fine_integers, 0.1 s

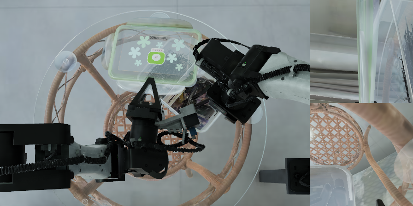R 143 -155 17, -17 8 -98, -62 -78 4, 23. L 191 11 77, 99 -12 -6, -8 -15 -99, 10. Camera -8 -6 854, 20 1 -98, 2 -100 -1
14320,-15513,1691,-29292,10330,2881,2252,19071,1136,7726,-13197,12683,-13803,1048

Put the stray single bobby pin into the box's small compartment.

14231,-15746,2398,-29457,10708,2182,2158,18815,1462,4741,-12620,13510,-13179,0
